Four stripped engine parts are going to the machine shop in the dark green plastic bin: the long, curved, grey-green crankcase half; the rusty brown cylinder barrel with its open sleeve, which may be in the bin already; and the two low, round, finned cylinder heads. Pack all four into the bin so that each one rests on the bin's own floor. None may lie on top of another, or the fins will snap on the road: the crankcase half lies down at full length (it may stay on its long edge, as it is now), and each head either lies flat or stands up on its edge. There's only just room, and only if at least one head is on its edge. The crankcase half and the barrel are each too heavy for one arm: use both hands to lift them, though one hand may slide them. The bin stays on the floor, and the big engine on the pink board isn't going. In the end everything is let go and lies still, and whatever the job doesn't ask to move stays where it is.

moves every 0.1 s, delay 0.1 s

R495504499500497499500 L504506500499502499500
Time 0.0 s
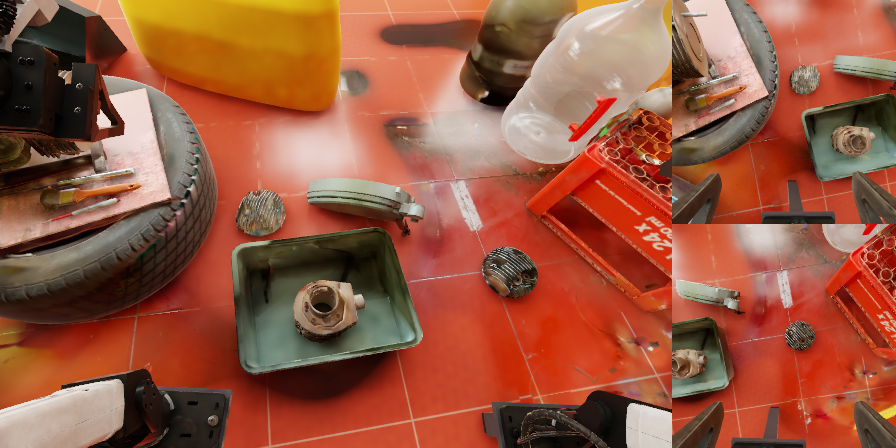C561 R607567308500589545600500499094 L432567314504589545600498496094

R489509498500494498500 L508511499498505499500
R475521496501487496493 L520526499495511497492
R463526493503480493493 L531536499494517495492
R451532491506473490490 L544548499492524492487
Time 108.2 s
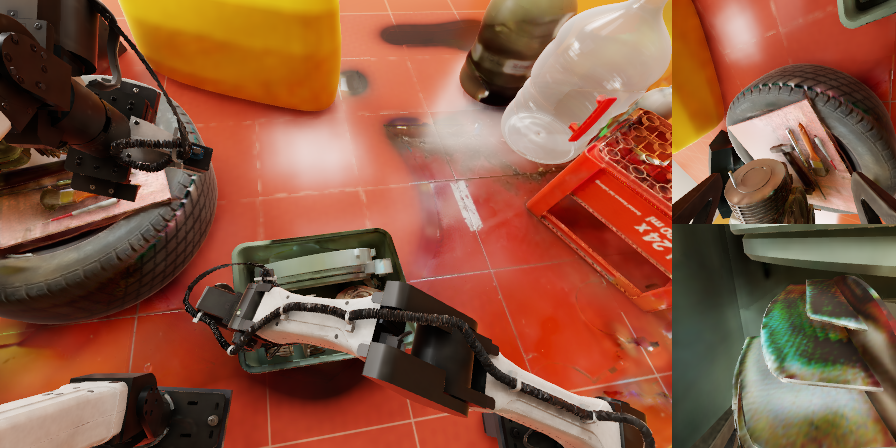C561 R476679281499600508599500515066 L434593328490589544482541411093

R502513495
R502513495
R502512496
R502512496
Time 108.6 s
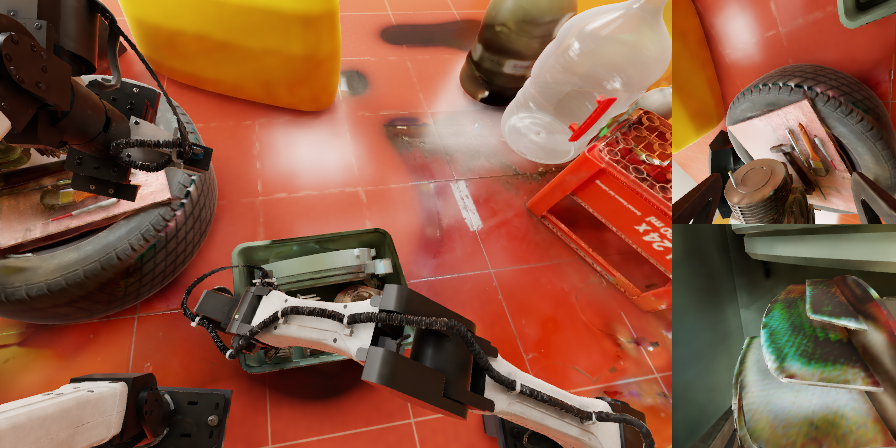C561 R476680281500600509599499516066 L434593328490589544482541411093

R502511496497500500514
R502510497
R502506499499500500507
R505499500500500499495
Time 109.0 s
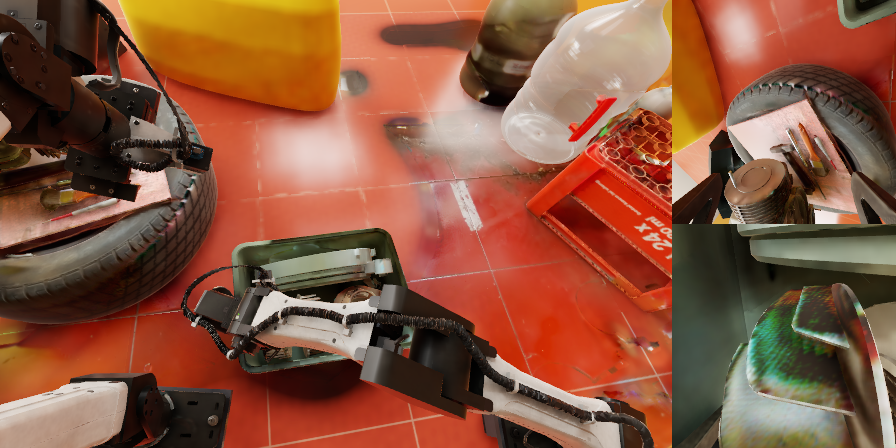C561 R474681281497599510599501516077 L434593328490589544482541411093

R506496500
R509495500
R510495499
R510495499
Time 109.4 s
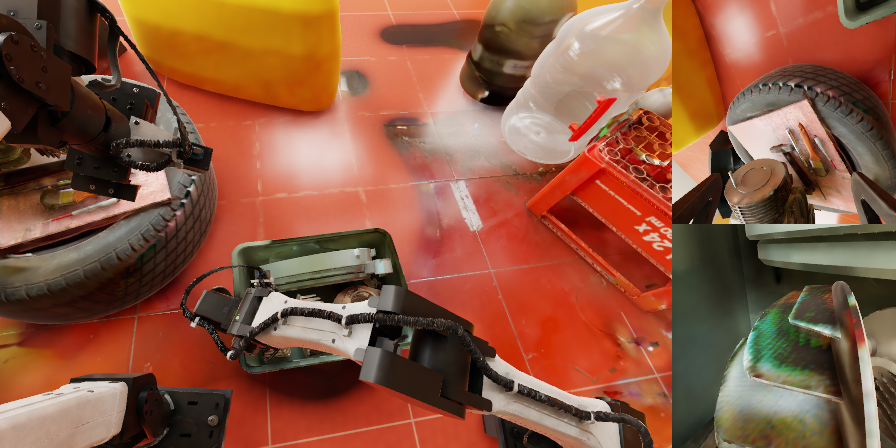C561 R474681282496599510599502516074 L434593328490589544482541411093

R510481498
R510467496
R511452494
R511437492499500497500
R519417495
R528406497
R548409502498501496506
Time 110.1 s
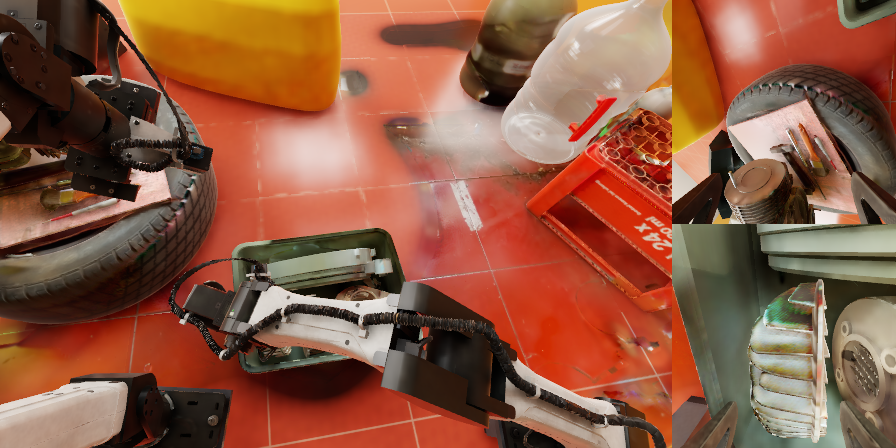C561 R474663281495599511599503516074 L434593328490589544482541411093

R562417507498501496506
R573433511498500495512
R575446515498500495508
R565457513498499495509
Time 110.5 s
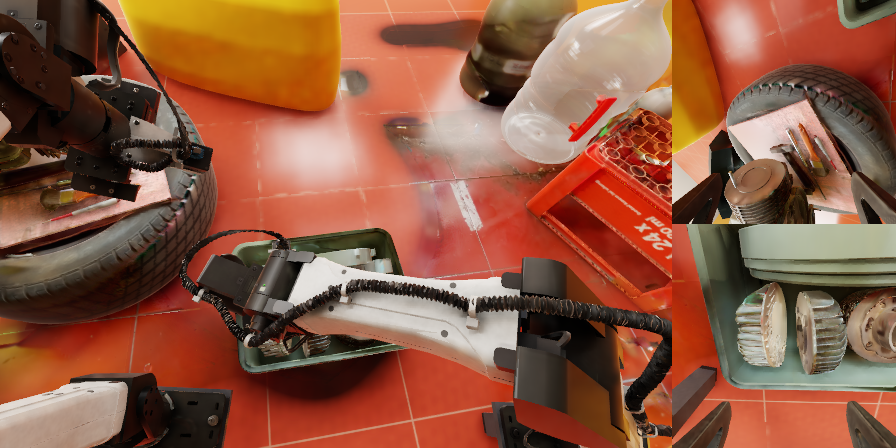C561 R490641284495599512599503513087 L434593328490589544482541411093

R556464508498497496505
R542473503498496496500
R535479499497497496500
R525485498497497497500
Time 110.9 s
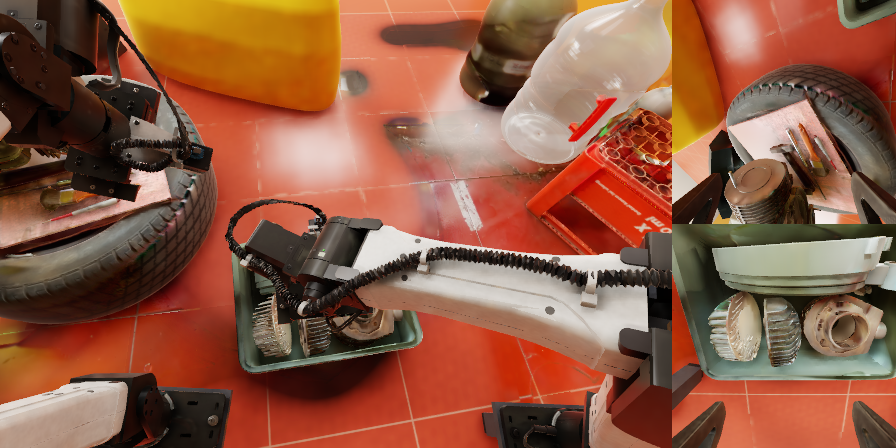C561 R500633287496599512599503514092 L434593328490589544482541411093

R522488496497498497500
R519489495497498497500
R518488495497498497500
R518488496497499498500
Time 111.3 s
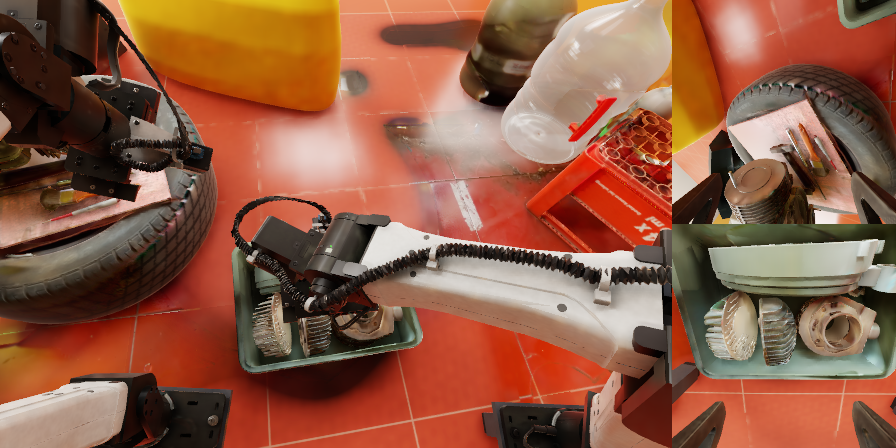C561 R502634287496599512599502515092 L434593328490589544482541411093

R517488496497499498500
R514489496
R508494496
R505500495
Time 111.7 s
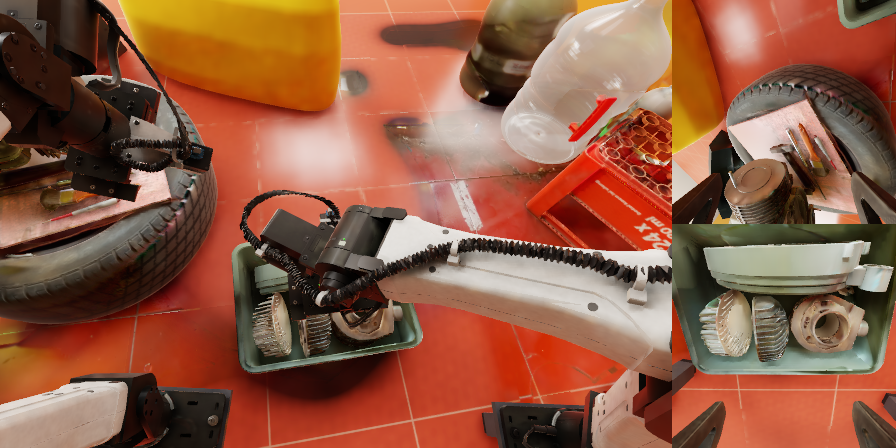C561 R505630287497599512599501515092 L434593328490589544482541411093

R502503496
R500502497
R498501499
R498501500
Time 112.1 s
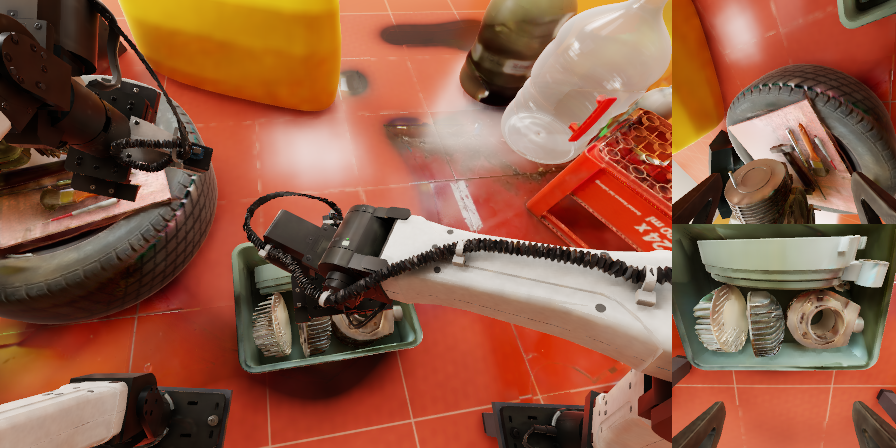C561 R506630286499600510599500516092 L434593328490589544482541411093

R498501500
hold
hold
hold
